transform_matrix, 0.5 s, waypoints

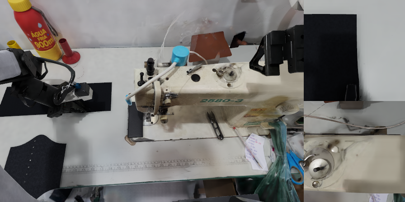R 269 -259 307, 47 -2 -88, 0 -100 2, 92. L 338 197 17, -1 -57 -82, -100 -1 1, 9. Camera 65 0 552, 48 -6 -88, -6 -100 4
right matrix: 0.881 -0.004 0.473 0.269 0.006 -1.000 -0.020 -0.259 0.473 0.020 -0.881 0.307; gripper: 0.092
left matrix: 0.011 -1.000 -0.006 0.338 -0.824 -0.006 -0.567 0.197 0.567 0.011 -0.824 0.017; gripper: 0.009

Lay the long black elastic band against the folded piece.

right matrix: 0.880 -0.004 0.474 0.269 0.006 -1.000 -0.020 -0.259 0.474 0.020 -0.880 0.307
left matrix: 0.025 -1.000 -0.001 0.308 -0.821 -0.020 -0.570 0.176 0.570 0.016 -0.821 0.027; gripper: 0.000
